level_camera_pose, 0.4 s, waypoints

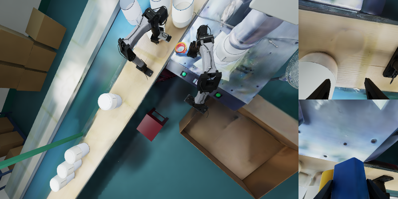R 90 862 368, -36 92 18, -31 7 -95, 53. L -151 800 471, -1 100 -1, -42 -1 -91, 57. Camera 969, -28 96 -2, 96 28 0
R522715342464592518469507405053 L462700368499600499458499409057

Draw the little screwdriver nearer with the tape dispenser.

R520729340458590512470499405032 L462700368499600499457499410057
